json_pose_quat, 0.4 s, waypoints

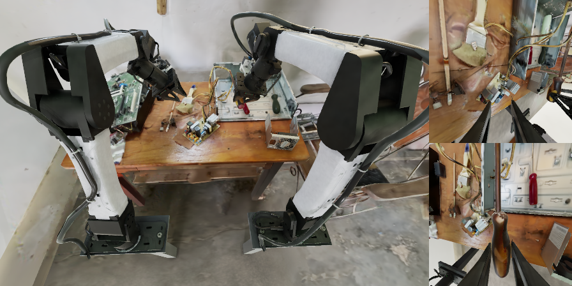R 397 -109 153, 27 27 -92, 6 -96 -27, 29. L 439 102 134, 17 -58 -80, 4 -81 59, 29. Camera -81 5 560, 58 -4 -81, -4 -100 2
{"right": {"position": [0.397, -0.109, 0.153], "rotation": [0.137, -0.980, -0.010, -0.141], "gripper": 0.029}, "left": {"position": [0.439, 0.102, 0.134], "rotation": [0.307, 0.948, 0.045, 0.074], "gripper": 0.029}}

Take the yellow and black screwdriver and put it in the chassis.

{"right": {"position": [0.488, -0.214, 0.085], "rotation": [0.029, -0.985, -0.080, -0.147], "gripper": 0.000}, "left": {"position": [0.457, 0.153, 0.086], "rotation": [0.054, 0.995, -0.029, 0.080], "gripper": 0.028}}
